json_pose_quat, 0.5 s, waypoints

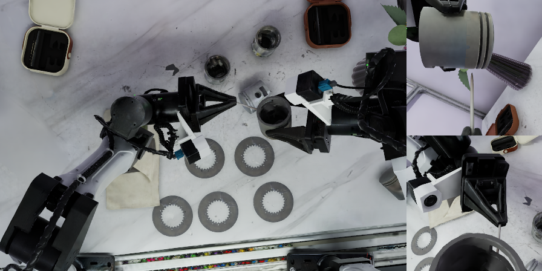R 336 -127 252, 6 87 -49, 93 -23 -29, 57. L 369 -51 196, 7 -99 12, -44 -14 -89, 2. Camera 274 12 865, 5 -2 -100, -1 -100 2
{"right": {"position": [0.336, -0.127, 0.252], "rotation": [0.403, -0.720, -0.474, -0.307], "gripper": 0.057}, "left": {"position": [0.369, -0.051, 0.196], "rotation": [0.144, 0.175, -0.638, 0.736], "gripper": 0.002}}

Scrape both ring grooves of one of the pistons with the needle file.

{"right": {"position": [0.328, -0.122, 0.259], "rotation": [0.484, -0.676, -0.480, -0.279], "gripper": 0.017}, "left": {"position": [0.367, -0.057, 0.203], "rotation": [0.150, 0.159, -0.636, 0.740], "gripper": 0.000}}
